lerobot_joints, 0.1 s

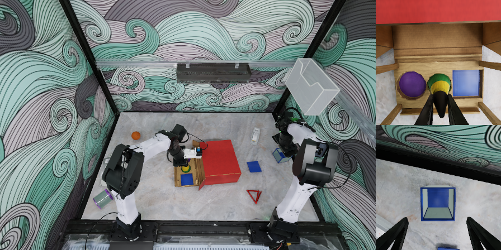R joints -14 113 87 -56 18 62, 381 -452 94, 7 -34 -94, -98 -21 0, 87. L joints -29 105 72 -46 16 55, 303 85 76, 3 -34 -94, -100 -9 0, 21. Camera -122 68 884, 65 1 -76, 1 -100 0
{"right_j1.pos": -13.8, "right_j2.pos": 113.4, "right_j3.pos": 87.5, "right_j4.pos": -55.6, "right_j5.pos": 18.3, "right_j6.pos": 62.1, "right_grip.pos": 93, "left_j1.pos": -28.9, "left_j2.pos": 104.8, "left_j3.pos": 72.2, "left_j4.pos": -46.2, "left_j5.pos": 15.7, "left_j6.pos": 54.7, "left_grip.pos": 23}

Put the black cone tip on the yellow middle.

{"right_j1.pos": -13.8, "right_j2.pos": 113.4, "right_j3.pos": 87.5, "right_j4.pos": -55.6, "right_j5.pos": 18.3, "right_j6.pos": 62.1, "right_grip.pos": 94, "left_j1.pos": -28.7, "left_j2.pos": 106.0, "left_j3.pos": 72.0, "left_j4.pos": -45.6, "left_j5.pos": 16.1, "left_j6.pos": 54.2, "left_grip.pos": 18}
